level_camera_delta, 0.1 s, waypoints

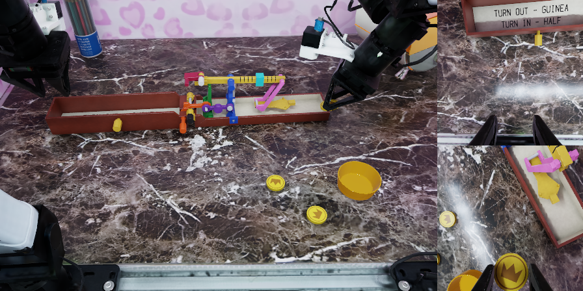R 200 425 528, -42 90 11, 43 9 90, 33. L -272 347 467, 0 98 20, 100 0 0, 37. Camera 540, -2 72 70, 100 2 0

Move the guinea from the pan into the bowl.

R522515452485531477496 L500500500500499501499
